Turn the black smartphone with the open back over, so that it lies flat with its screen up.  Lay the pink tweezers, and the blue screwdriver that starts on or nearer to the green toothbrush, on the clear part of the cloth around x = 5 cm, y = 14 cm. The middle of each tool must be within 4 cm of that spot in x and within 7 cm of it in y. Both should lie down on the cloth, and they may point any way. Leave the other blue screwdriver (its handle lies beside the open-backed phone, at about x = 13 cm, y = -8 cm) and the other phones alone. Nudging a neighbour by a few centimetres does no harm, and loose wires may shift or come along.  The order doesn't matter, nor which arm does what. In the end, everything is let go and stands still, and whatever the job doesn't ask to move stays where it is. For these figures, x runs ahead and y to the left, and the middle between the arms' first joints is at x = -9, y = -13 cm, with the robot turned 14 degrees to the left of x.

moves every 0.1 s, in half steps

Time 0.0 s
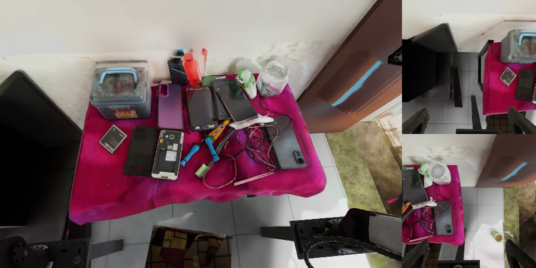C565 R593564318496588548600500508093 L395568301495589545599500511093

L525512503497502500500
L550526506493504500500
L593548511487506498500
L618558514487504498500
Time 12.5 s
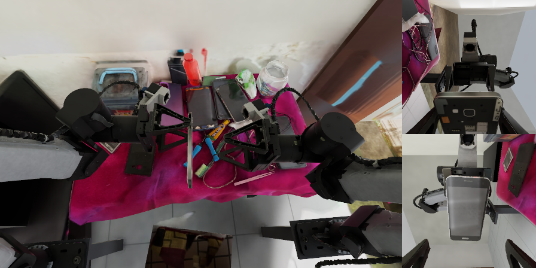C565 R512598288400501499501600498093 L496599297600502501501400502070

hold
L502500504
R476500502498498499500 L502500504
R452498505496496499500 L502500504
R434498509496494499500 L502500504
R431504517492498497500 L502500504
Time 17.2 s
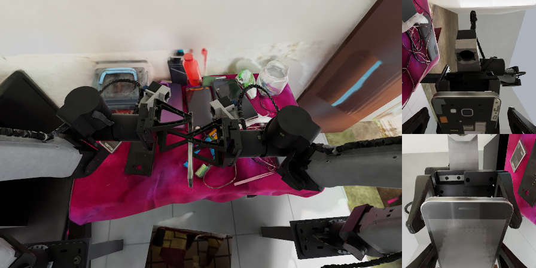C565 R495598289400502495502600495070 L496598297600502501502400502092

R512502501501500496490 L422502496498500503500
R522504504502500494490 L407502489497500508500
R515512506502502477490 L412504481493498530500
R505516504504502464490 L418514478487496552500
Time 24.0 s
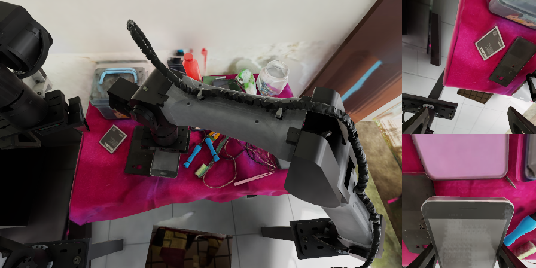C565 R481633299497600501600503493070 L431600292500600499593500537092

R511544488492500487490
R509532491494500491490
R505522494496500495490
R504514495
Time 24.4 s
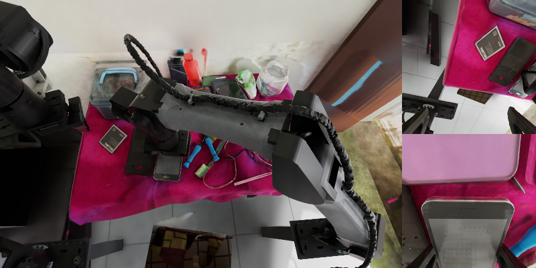C565 R482638298502600498600498493070 L431600292500600499593500537092

R501508496
R501506496
R501506496
R501506496
R501506496
R501506496
R502506497
R501506496
R501506496
R502506497
R502506497
R502506497
R502506497498500499514
R502506497498500499509
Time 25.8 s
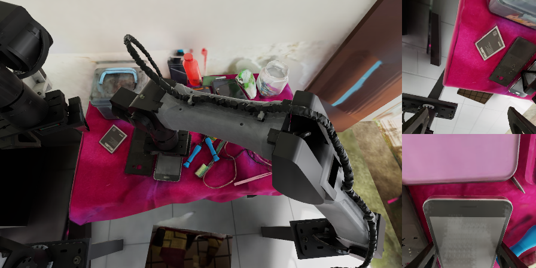C565 R482638298502600498600498493076 L431600292500600499593500537092

R501506496498500499506
R501506496
R501506496
R502506497
R502484497
R502460497
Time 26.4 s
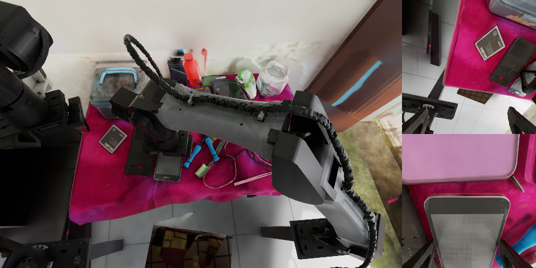C565 R482638298502600498600498493079 L431600292500600499593500537092

R510428497
R517404497
R551380495502500497500
R580356496507502497500
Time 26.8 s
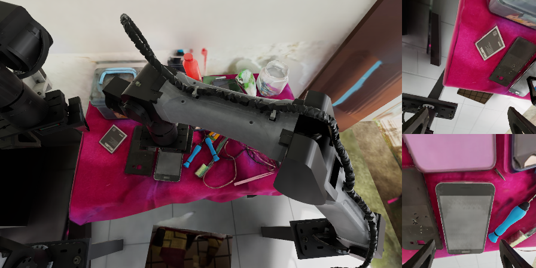C565 R483628297503600498600497493079 L431600292500600499593500537092

R619346502510502500500 L525504503
R645350511514502501500 L547508507500502497500
R672386525514504501505 L593514515502502494491
R682420535516502499505 L623520527501498491491
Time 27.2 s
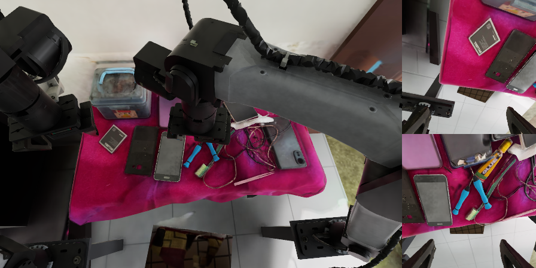C565 R501609297503600502600498490080 L436601291499600498594501535089

R684446536516500499506 L649522536503494485482
R674452539519498501500 L659522543506492482484
R670452538521494505500 L662520542507490480482
R670452538522494504500 L666520543506490482488
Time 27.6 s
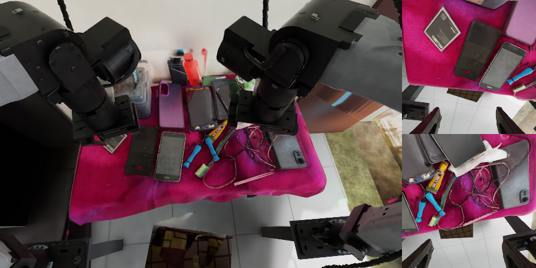C565 R535601302505600507599497485085 L462605294503600499595497532063

R671454537520492502500 L668522540504490481483
R672456535519490501500 L670522538504490481488
R673460531518488498506 L665524535502490480483
R673462526517486497506 L664526532501492481489
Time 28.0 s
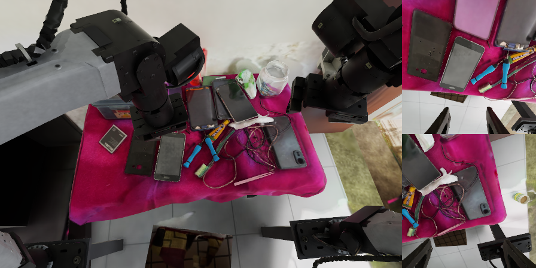C565 R564595308503599514598500480089 L487609299510600501594490533041

R667462522517484497505 L648534527500492483485
R661464520514482498500 L633544524499494484490
R624472513511480498500 L597558516494494495494
R591476511510478500500 L574566514489496502500
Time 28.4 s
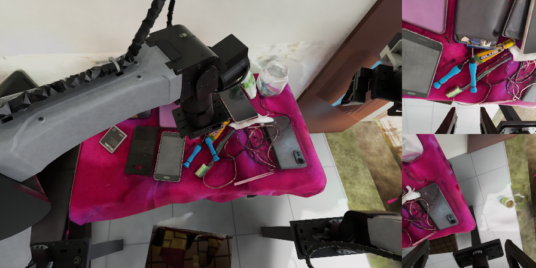C565 R591592310507598517597498477092 L506615303514599502593486535029

R540476509512478501500 L544572507488496506500
R513478509512480504500 L520576500486498509500
R497484508510486503500 L507554493487498508500
R494484508510490503500 L508534496492500504500
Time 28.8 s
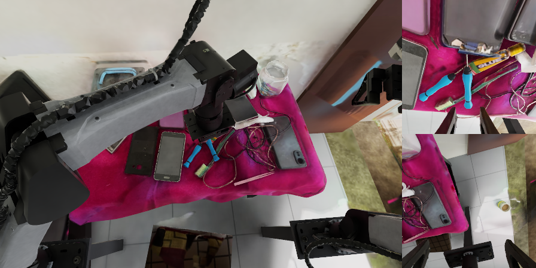C565 R594591311505598518599498484092 L508624304509600498593492536029

R495484506510494503500 L510516497
R497484508510496503500 L511510498
R497484508510496503500 L511510498
R497484508510496503500 L511510498
R497484508510496503500 L511510498
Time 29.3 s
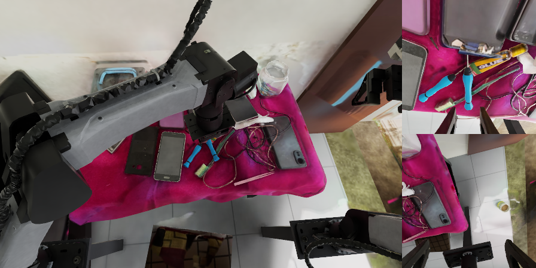C565 R594591311505598518599498485092 L508624304509600498593492536029

R497484508510498503500 L510510497
R497484508510498503500 L510512497
R497484508510498503500 L510512497
R497484508510498503500 L510512497
R497484508510498503500 L510512497
R497484508510498503500 L510512497
R498484506510498503500 L509530501493500500500
R498486506509498501500 L508548506490502503500
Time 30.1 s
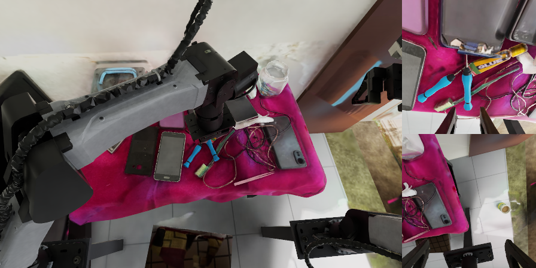C565 R594590311504598520599499486092 L509625304509600497593492537029

R499490504506498502500 L505560506489502505500
R499494504 L503560507491502506500
R500496503 L501548506492502504500
R500496503 L503538507496502502500
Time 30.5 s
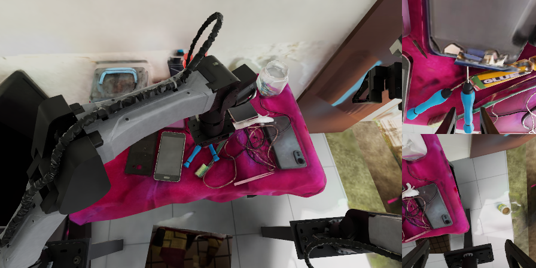C565 R594589311504598521599499486092 L509634303505600492593498537029

R502496501 L501530508496502502500
R502496501 L501526508
R502498501 L501522508
L498516506
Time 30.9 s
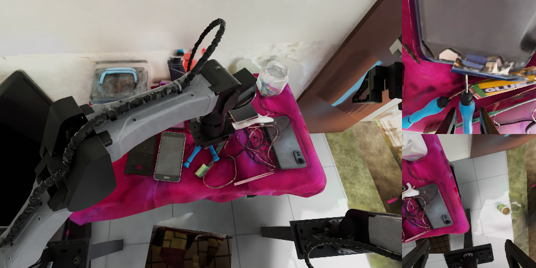C565 R594589311504598522599499487092 L510637304504600491593500537029

L500510507
L500510507
L500510507
L500510507
L500510507
L501510506
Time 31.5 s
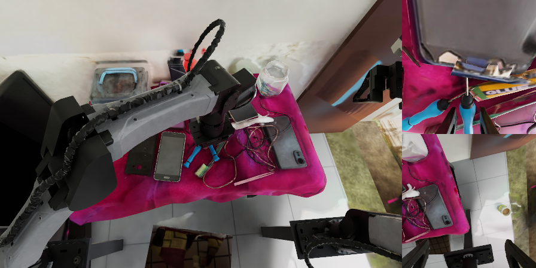C565 R594589312503597523599500487092 L509637304504600491593500536029

L502506504
L503502502
L503502502
L503502502
L503502502
hold
L503502502
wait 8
L499500502500500500495
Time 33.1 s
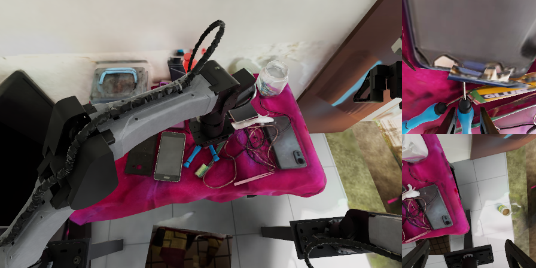C565 R594589312503597523599500487092 L510638304504599491593499536028

L500500500500500500495
L500500500500500500490
L500500500500500500490
L500500500499500502490
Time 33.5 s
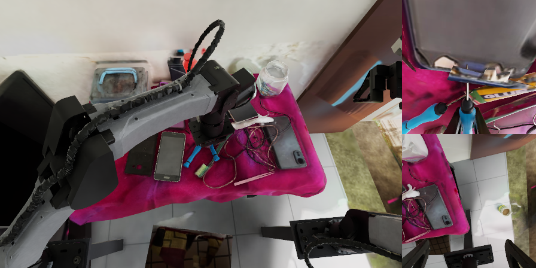C565 R594589312503597523599500487092 L510638304505599491593499536016

L500500500499500502492
L497500498499500502493
L492500494498500503495
L492500494498500503495
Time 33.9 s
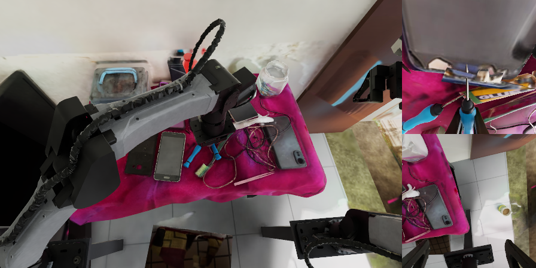C565 R594589312503597523599500487092 L511638305505599492593498536014

L497494480492500501505
L502486467487500498500
L505466459487502493500
L507446456491502489500
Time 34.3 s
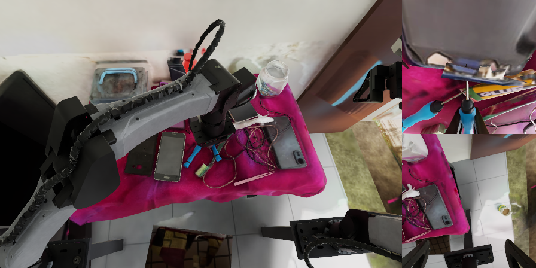C565 R594589312503597523599500487092 L511638304506599489593498536014

L498412454497500488500
L488376459502500487500
L436384462509498491500
L382412459508496499500
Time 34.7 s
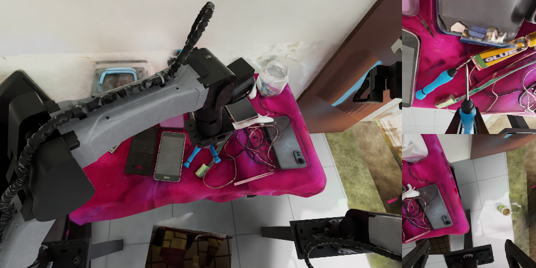C565 R594589312503597523599500487092 L506626297510599487593495536014

L338452458508496506500
L332474480512496504500
L337486491518498503500
L338488489519502504500
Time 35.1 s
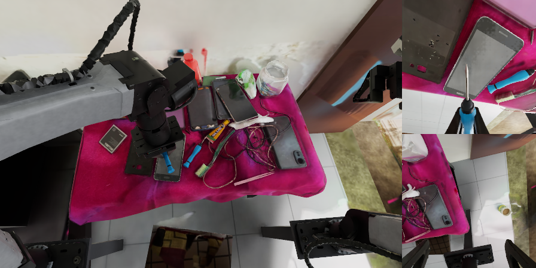C565 R594589312503597523599500487092 L477624291506599487592500540014

L339486488519504504500
L336488485519504504500
L331492485520504507500
L329496481517506510500
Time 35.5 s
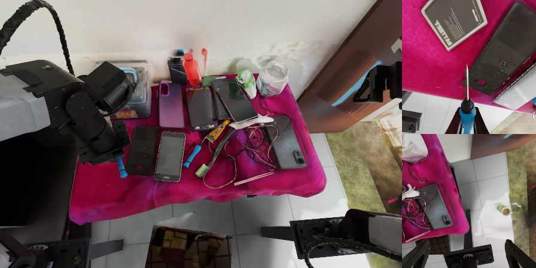C565 R594589312503597523599500487092 L450623288504600493590499544014

L352514483515508511500
L371532484513510509500
L422556488510512507500
L461570496508512506500
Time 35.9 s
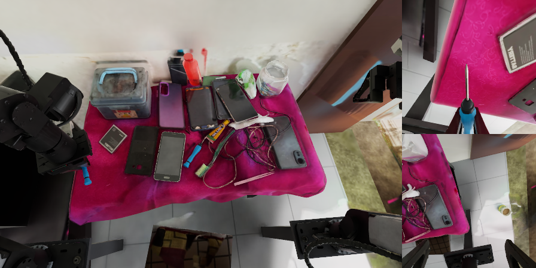C565 R594589312503597523599500487092 L431628284501600494589501545014

L491564506510512503500
L499558512510508503500
L499544512510506503500
L499534509510504503500
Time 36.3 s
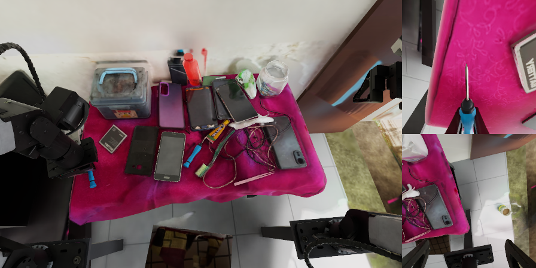C565 R594589312503597523599500487092 L430638285501600496591500542014

L498520506508504503500
L496512502505502504500
L496506499504502505500
L495506496
L495506496
L495506496
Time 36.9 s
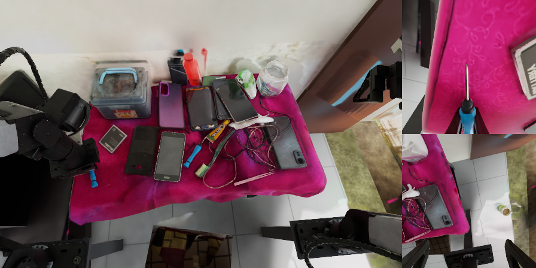C565 R594589312503597523599500487092 L430639285501600497591500541014

L495506496
L495506496
L495506496
L495506496
L495506496
L495506496
L495506496
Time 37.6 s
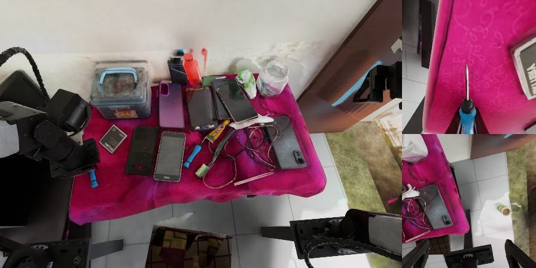C565 R594589312503597523599500487092 L430639285501600497591501540014

L495506496502500501514
L495506496502500501512
L497506498502500501508
L503506500
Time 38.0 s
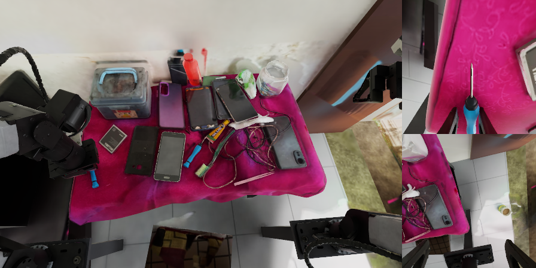C565 R594589312503597523599500487092 L429639285498600497591503540026

L504506498
L503506500
L503482500
L503458500
L503420500505512496500
L504384501508524496500
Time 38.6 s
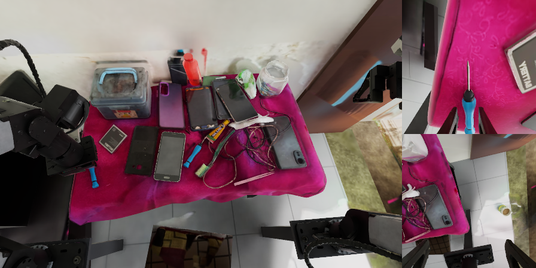C565 R594589312503597523599500487092 L430634287499600500592501538026

L537386492509544494500
L570408479505558496500
L613450466501570498500
L635474467504570498500
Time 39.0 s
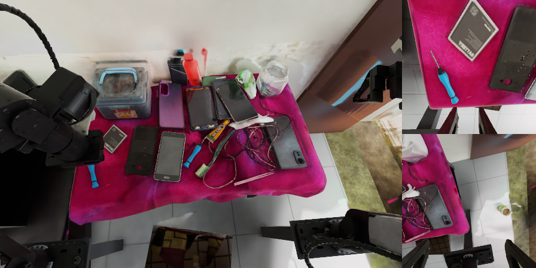C565 R594589312503597523599500487092 L443621286503600506600497508026

L648486476507568497500
L651490485508566496500
L656488496512564494500
L661486502516566492500
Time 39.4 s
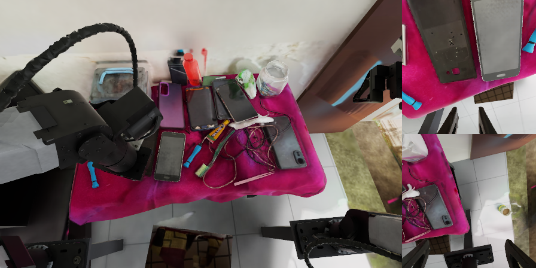C565 R594589312503597523599500487092 L468621282505600506595497470026

L662486501517566490500
L662486501517568490500
L662484501517570490500
L662484501517570490500
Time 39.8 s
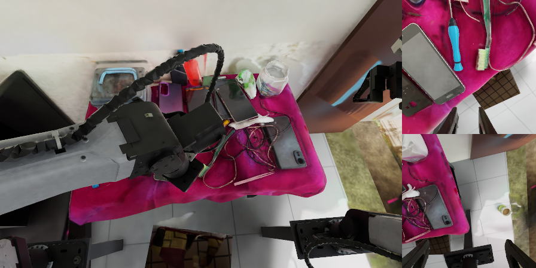C565 R594589312503597523599500487092 L495622280512599509578496438026

L663484499516572492500
L662486498516574492500
L647490495515572493500
L629496489512570497500
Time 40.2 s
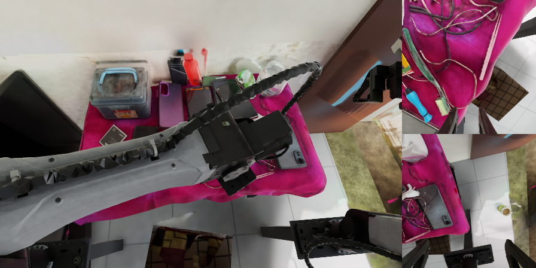C565 R594589312503597523599500487092 L523621281521597511551499414026

L590514488506554505500
L561530487500540510500
L524548488494524515500
L503556490492514519500
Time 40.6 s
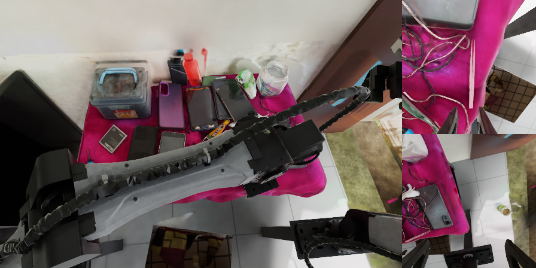C565 R594589312503597523599500487092 L534628280519598510533503406026

L493536490492506514500
L494512491495504506500
L499492492
L503484492
